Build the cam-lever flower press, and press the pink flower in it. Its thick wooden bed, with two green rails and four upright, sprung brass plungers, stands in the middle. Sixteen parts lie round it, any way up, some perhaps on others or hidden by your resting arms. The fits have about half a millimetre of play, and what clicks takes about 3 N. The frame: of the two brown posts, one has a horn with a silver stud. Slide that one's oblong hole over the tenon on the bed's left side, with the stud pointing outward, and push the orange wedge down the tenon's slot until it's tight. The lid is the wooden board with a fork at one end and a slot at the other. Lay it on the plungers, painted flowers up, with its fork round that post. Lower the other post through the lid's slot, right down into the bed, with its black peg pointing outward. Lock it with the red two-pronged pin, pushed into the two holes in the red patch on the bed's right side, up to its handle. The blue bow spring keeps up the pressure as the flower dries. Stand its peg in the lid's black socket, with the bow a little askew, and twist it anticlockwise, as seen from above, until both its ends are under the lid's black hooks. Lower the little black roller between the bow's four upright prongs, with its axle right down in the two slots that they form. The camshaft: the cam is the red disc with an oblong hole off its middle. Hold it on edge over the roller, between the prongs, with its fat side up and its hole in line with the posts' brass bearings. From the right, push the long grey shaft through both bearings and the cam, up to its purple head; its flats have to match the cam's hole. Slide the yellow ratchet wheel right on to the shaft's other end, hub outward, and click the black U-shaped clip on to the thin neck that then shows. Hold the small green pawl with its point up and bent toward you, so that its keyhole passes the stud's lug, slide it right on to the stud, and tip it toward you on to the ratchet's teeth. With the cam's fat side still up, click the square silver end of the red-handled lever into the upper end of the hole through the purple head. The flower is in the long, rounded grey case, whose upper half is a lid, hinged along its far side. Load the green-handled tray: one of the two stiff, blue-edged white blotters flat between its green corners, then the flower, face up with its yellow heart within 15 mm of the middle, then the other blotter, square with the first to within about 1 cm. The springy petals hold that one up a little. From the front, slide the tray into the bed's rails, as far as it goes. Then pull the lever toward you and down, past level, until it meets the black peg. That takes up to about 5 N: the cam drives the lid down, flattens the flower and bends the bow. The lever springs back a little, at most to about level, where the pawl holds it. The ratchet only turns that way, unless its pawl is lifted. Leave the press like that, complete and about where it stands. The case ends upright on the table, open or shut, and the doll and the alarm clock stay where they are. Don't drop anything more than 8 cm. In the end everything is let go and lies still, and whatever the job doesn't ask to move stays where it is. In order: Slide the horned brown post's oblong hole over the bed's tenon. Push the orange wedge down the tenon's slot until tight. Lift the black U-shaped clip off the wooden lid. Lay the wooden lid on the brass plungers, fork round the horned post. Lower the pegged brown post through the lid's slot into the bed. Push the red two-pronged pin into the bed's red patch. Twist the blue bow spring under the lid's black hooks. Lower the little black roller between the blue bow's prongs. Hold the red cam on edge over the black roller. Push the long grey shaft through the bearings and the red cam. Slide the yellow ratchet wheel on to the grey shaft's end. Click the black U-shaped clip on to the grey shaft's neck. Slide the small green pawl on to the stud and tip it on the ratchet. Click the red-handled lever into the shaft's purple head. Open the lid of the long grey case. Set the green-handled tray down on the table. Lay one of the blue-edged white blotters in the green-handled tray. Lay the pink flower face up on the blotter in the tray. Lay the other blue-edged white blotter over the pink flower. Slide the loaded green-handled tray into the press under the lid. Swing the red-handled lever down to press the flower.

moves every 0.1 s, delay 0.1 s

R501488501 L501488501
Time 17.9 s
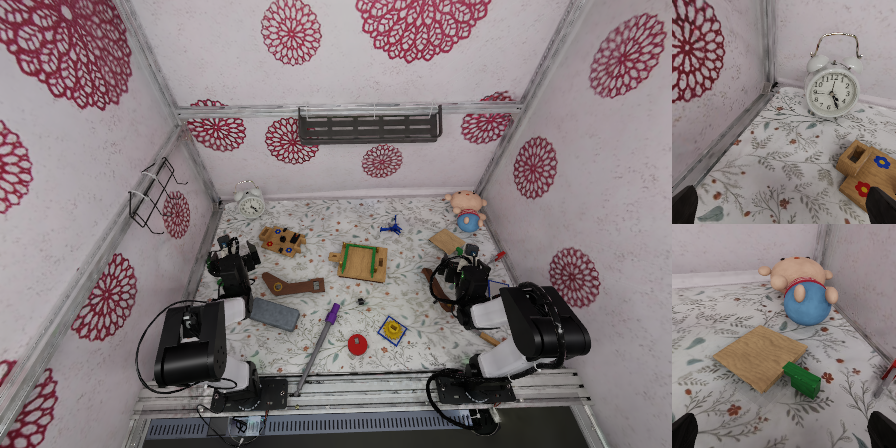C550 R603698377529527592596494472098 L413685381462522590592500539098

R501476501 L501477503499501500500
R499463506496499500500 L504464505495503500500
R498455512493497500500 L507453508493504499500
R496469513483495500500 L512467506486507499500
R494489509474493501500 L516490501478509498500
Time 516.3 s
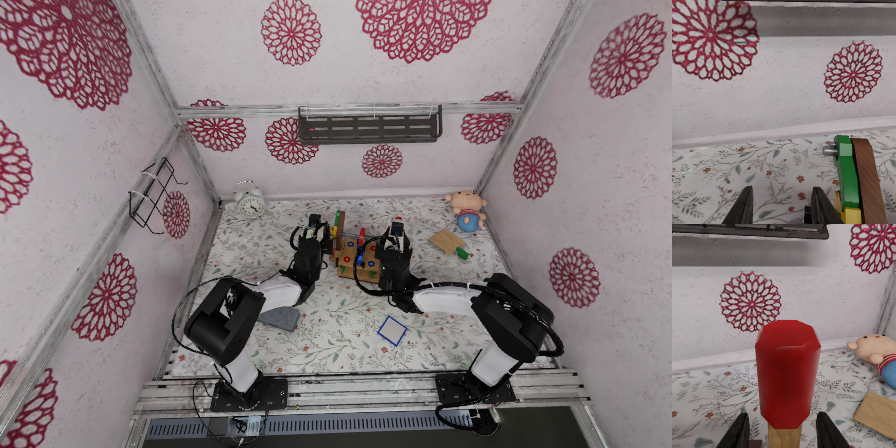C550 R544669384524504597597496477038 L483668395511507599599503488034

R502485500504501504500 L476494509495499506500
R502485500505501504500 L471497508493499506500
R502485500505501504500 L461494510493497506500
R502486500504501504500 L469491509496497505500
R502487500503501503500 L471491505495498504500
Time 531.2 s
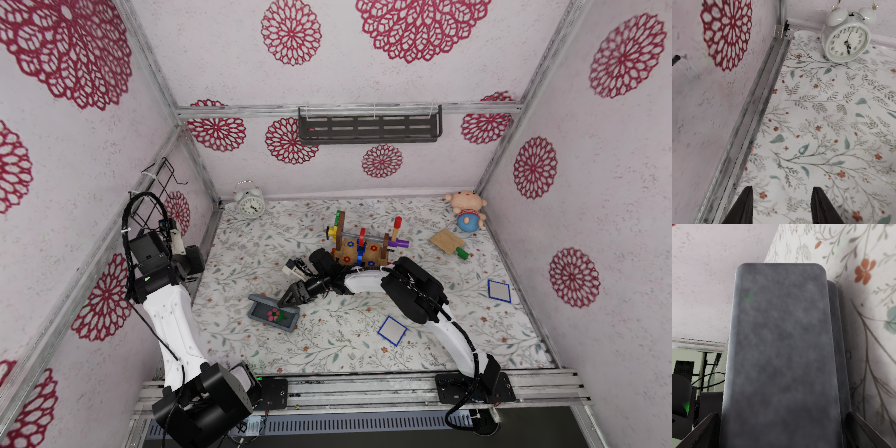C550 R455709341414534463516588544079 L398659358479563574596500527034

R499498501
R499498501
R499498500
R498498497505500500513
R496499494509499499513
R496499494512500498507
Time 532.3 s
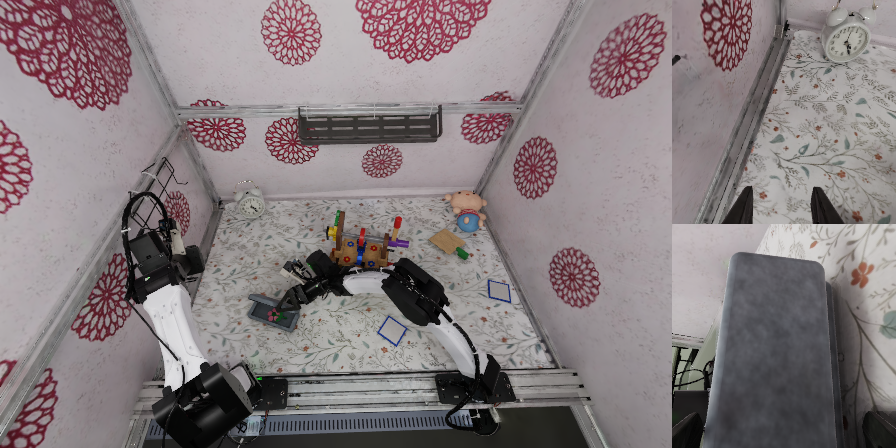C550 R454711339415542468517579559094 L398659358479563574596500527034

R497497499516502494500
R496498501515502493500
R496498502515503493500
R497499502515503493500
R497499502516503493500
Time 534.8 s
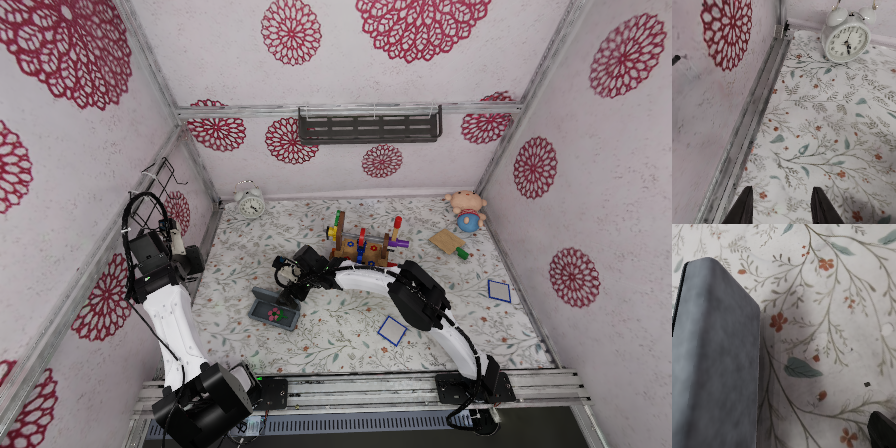C550 R455711354428570505530524592098 L398659358479563574596500527034

R502479507
R502479509
R503480510
R503483510
R503486507
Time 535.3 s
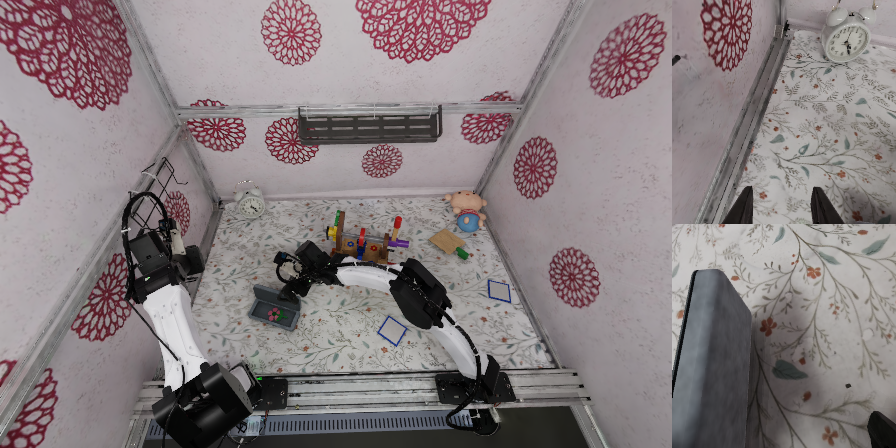C550 R456709357428569506530523593098 L398659358479563574596500527034

R501488504
R501490500
R500491499
R500492499
R500492499
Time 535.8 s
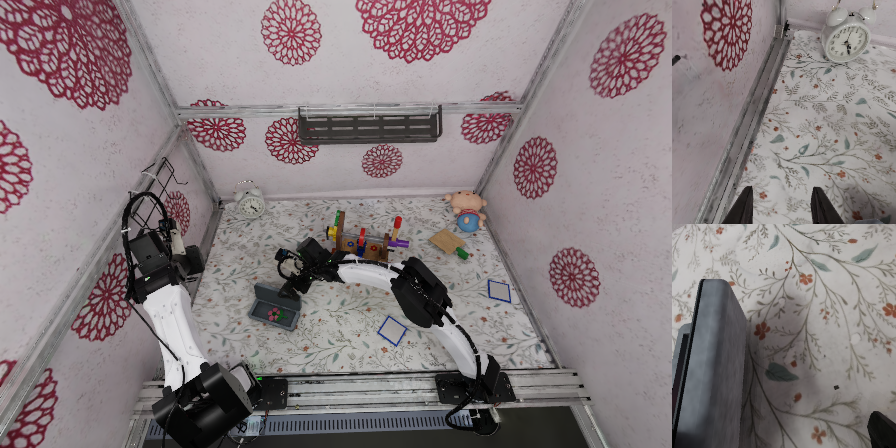C550 R456708358427568506530523593098 L398659358479563574596500527034

R500492499
R500492499
R500492499
R499492500
R499492500
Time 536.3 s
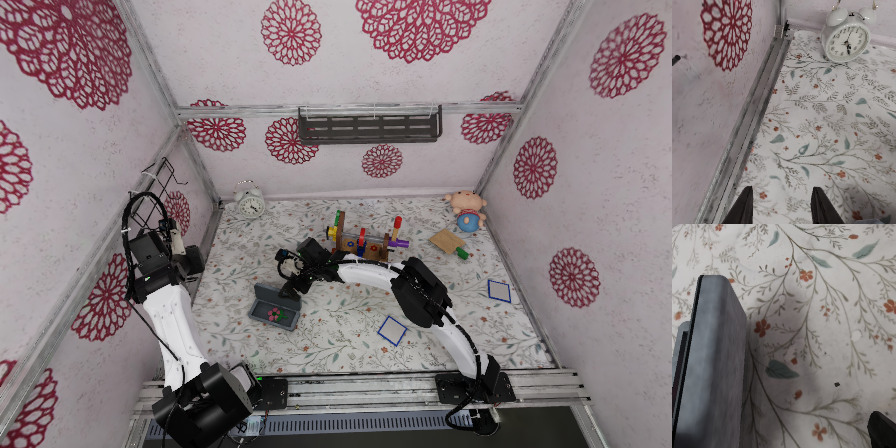C550 R456709358428569506530523592098 L398659358479563574596500527034

R499492500
R499492500
R499493500
R499496500
hold
hold
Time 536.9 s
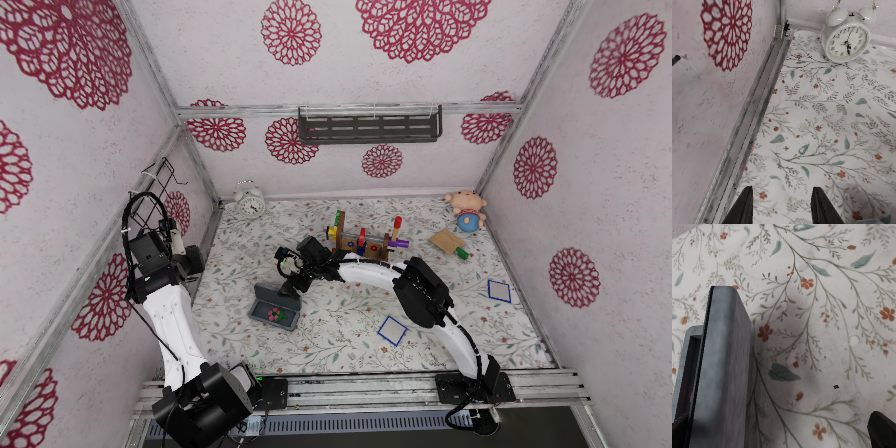C550 R456706358427568507530523593098 L398659358479563574596500527034

hold
R500502501
R500502501
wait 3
R500502500
R500502500
R501502500
R497496490
R493489480
R493482475
R491476470
R495480478
R501489489
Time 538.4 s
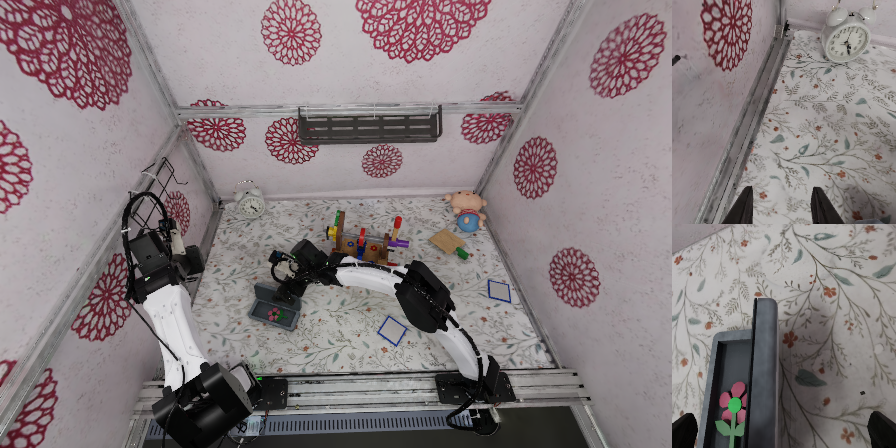C550 R452700350426567506528522593098 L398659358479563574596500527034

R505500498499502498500
R506505501499502497500
R506504501499502497500
R505503501
R504502501
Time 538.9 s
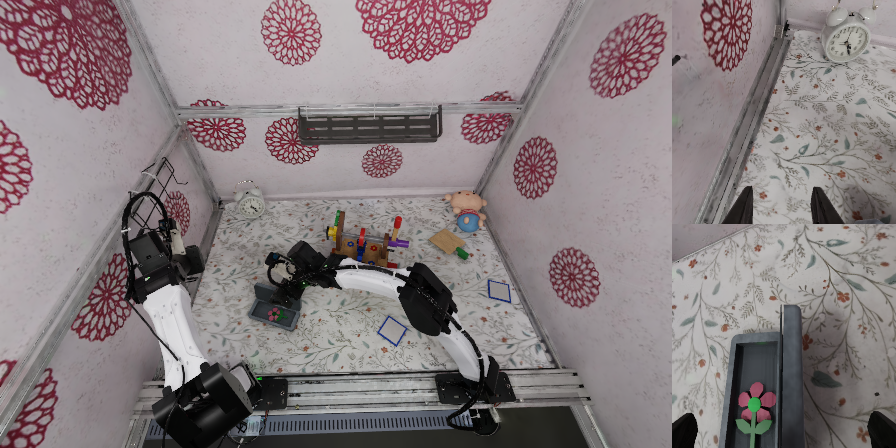C550 R452699349427568506529522593098 L398659358479563574596500527034

R503501501
R502500501
hold
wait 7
R500489506502500502500
R500478514505500503500
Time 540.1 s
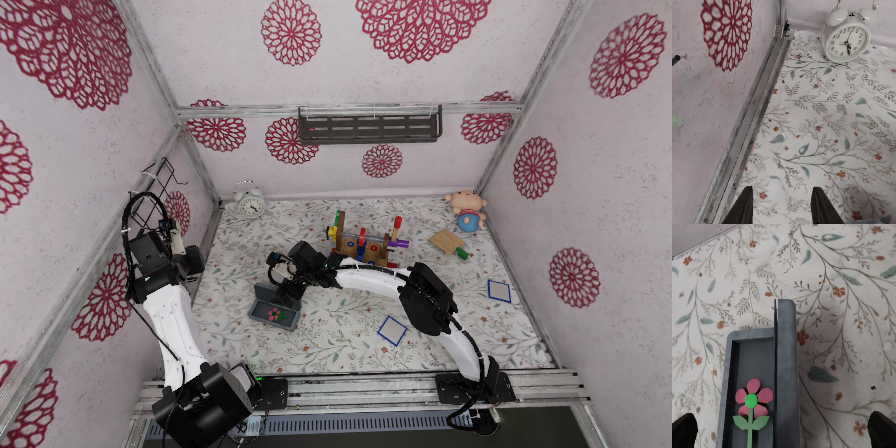C550 R453699349428569507530522593098 L398659358479563574596500527034

R501464522508500505500
R499452527510499506500
R499444528512499508500
R500442526513498507500
R503446523513498506500
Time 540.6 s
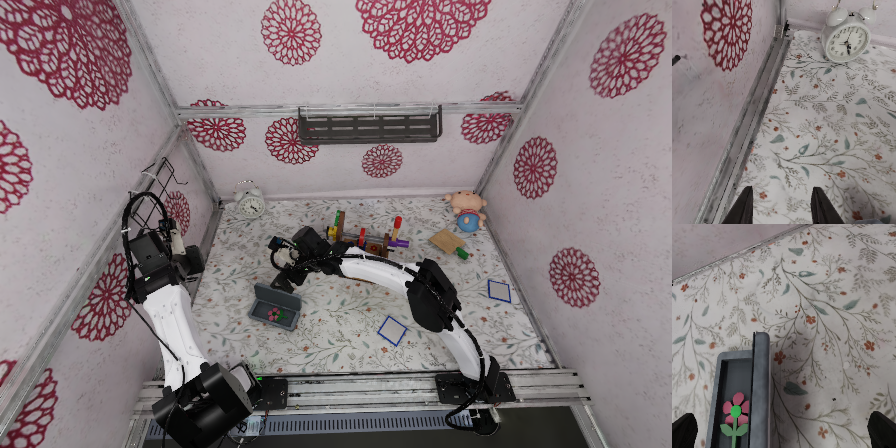C550 R454685359424563514531517594098 L398659358479563574596500527034

R504448522513498505500
R507450521513499504500
R509450521514499504500
R511449520514499504500
R512448519514499504500
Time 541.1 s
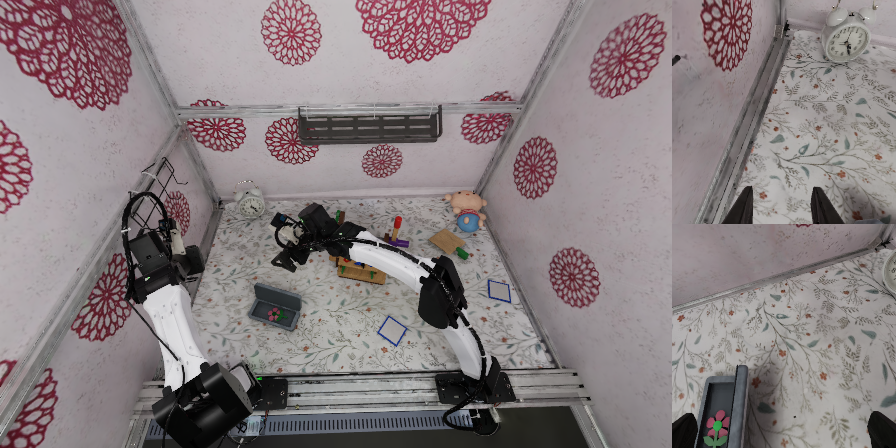C550 R457667368420556523531506595098 L398659358479563574596500527034

R514449520514500504500
R517451521515501503500
R521461525514502501460
R524468529513504500460
R519479524510503499460
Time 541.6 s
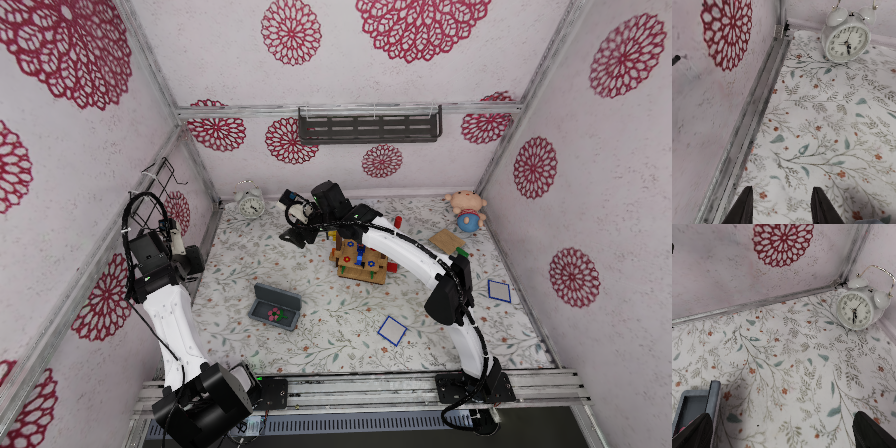C550 R465651378419548533534493594059 L398659358479563574596500527034

R520487525509504498476
R522490527509505497486
R517491522508504498500
R522489526508505498500
R524488528509505498500
